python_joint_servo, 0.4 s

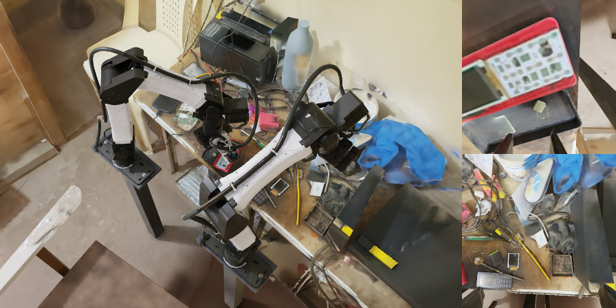R joints -14 77 98 -84 -6 -11, 275 -278 308, 47 0 -88, -1 -100 -1, 92. L joints -42 97 59 -53 0 60, 208 45 40, 0 1 -100, -98 20 0, 27. Camera -286 -451 1211, 38 32 -87, 66 -75 1
right.servo_j([-0.240, 1.349, 1.713, -1.462, -0.106, -0.198])
right.gripper.move(0.092)
left.servo_j([-0.734, 1.686, 1.029, -0.933, 0.004, 1.040])
left.gripper.move(0.027)

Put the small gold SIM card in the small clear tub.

left.servo_j([-0.756, 1.678, 1.023, -0.928, 0.002, 1.015])
left.gripper.move(0.026)
